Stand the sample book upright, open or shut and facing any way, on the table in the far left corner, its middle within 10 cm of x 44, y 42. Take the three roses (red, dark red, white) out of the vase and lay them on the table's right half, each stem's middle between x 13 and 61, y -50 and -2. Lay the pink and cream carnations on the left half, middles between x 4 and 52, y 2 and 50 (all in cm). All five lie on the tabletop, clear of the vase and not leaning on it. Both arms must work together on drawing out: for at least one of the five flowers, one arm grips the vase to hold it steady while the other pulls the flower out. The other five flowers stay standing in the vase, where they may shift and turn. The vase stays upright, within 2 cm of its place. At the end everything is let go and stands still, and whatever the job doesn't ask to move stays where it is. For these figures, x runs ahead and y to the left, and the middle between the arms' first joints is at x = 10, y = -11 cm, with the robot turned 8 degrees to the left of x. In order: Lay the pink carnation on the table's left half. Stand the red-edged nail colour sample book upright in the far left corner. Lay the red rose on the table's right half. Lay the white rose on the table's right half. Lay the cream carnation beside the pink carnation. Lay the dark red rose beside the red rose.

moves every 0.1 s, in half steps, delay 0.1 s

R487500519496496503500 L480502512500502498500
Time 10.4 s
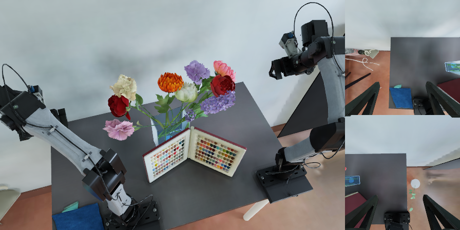C555 R602670411486587547597501526092 L403674354484588544596503529092

R472500537494492503500 L461504523499502494500
R455498557493490505500 L439508533501504492500
R442492563495486509500 L429514537505504491500
R438486564498486511500 L426512539509506492500
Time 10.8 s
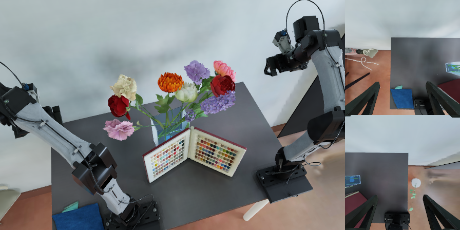C555 R597673420484590541595503531092 L395676358488590542596499529092

R453484545500490510500 L450504529509506494500
R448484542502490512500 L455504522513508496500
R439482543502488512500 L454502514517508495500
R426482552502484514500 L446504514521508494500
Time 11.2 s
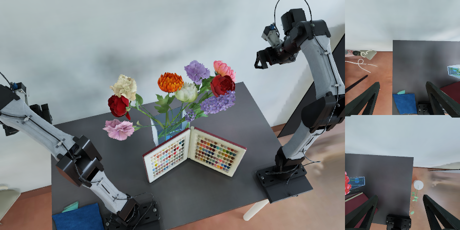C555 R589673428478590538593508536092 L386678361491589545596495528092

R441488537500488512500 L460508513517508493500
R438486531502488514492 L474498501521508494500
R430476529507486515492 L484484489526508495500
R415472535507482519500 L482476477530506497500
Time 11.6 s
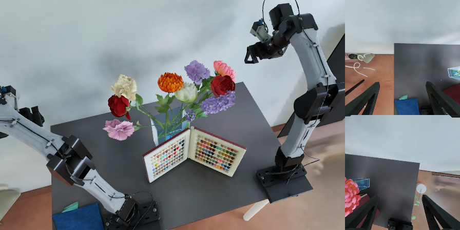C555 R580674434471589535589512543085 L379680360495585552596489527092

R434478528507486515500 L489480486526508497500
R432474520507486517493 L511474484522508498500
R424464517509484519493 L531466480522506498500
R408456518514480522500 L543458468522504500500
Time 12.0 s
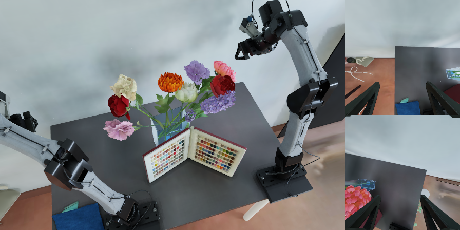C555 R569672438463586534585517550078 L378679356498580559595484525092

R429468512509484519500 L538450473519502505500
R430468504509482519494 L552446475516502509500
R425462499512480522494 L567454474514502508500
R408454498514476524500 L575456466512500508500
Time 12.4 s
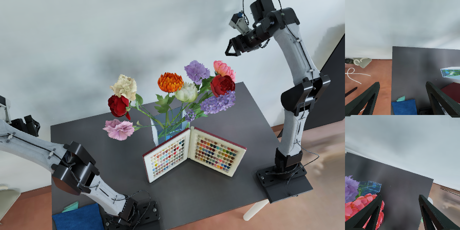C555 R558669440453581534578521559073 L386674351497577563595483525092

R432464494509482519500 L551460477512500508500
R431466490509482519493 L553466480510498510500
R428464484510480521493 L565476478509498506500
R413462477510476523500 L576476472510496508500
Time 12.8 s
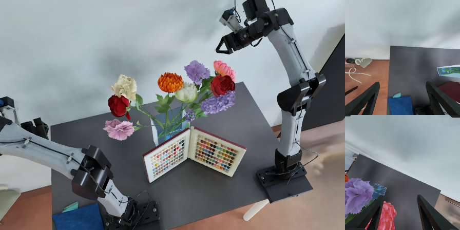C555 R547665438443575533570523568066 L396670346493576565595486527092

R435472479507480517500 L555472480510496510500
R437474477507480515494 L558476482510494510500
R430474472507476517494 L562488481510492508500
R416472464507472519500 L575490477510490508500
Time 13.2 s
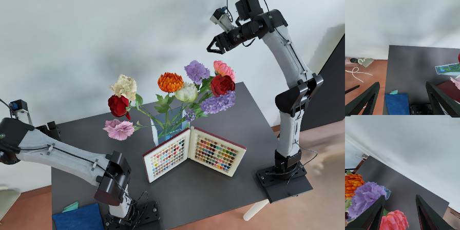C555 R537661435434568531560525576061 L406667342487574566595491529092

R438482470504478513500 L554486484510492508500
R442486468502478512494 L527488493509496505500
R435484463504476513494 L504498501506498497500
R421482453507470515500 L497504505505498495500
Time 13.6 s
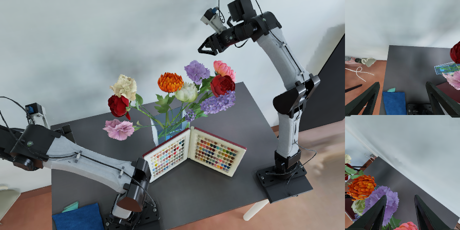C555 R527658430426563525550526583055 L414665339481571567595496531092

R440488462504476511500 L497502505505498495500
R444494459502474510493 L497500505505498495500
R439496456504472510493 L499498504
R429494445506468511500
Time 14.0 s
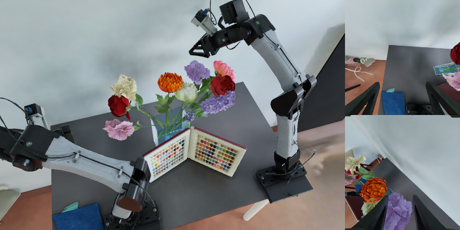C555 R518656424420558517538526589048 L413666340482571568595494532092

R443494453506474509500
R449496450504474510494
R448500446503472508494
R440498433506468509500
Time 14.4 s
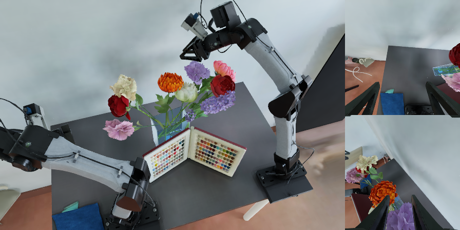C555 R509655416416553508525525594043 L413665340482570569594493532092

R450496446505474507500
R453500443505474507493
R453504441505472507493
R447504428505468507500
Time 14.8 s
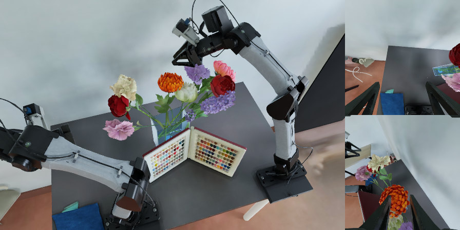C555 R502654407413549499511523597036 L413666340482570569594493532092

R459502440505474505500
R459506440505476505500
R458508436507474505500
R456512422509470505500
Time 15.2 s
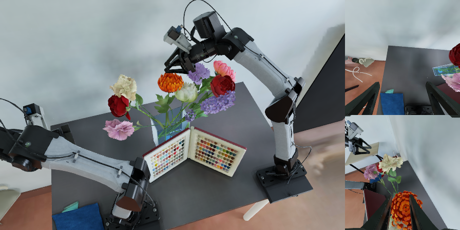C555 R495654397413547489498520598036 L413666340482570569594493532092

R467508437507476505500
R469516438509478503500
R470518432511478502500
R468514420513476502500
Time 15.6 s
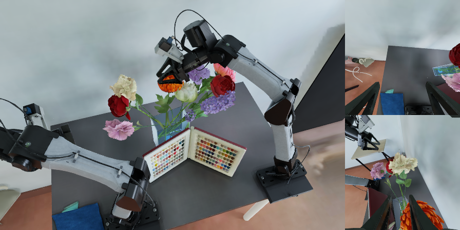C555 R489657386414547480486517598036 L413666340482570569594493532092

R479506437511482502500
R480510445515484503500
R476524445517486503500
R474528435521486502500
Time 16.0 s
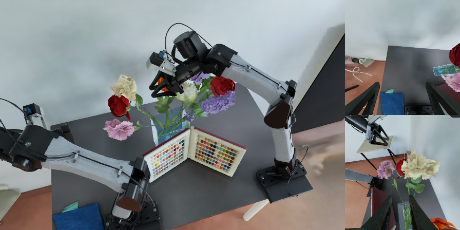C555 R484662376417549473476513596036 L413666340482570569594493532092

R486510446517490503500
R490510455519492507500
R487518462522494508500
R487528462523496506500
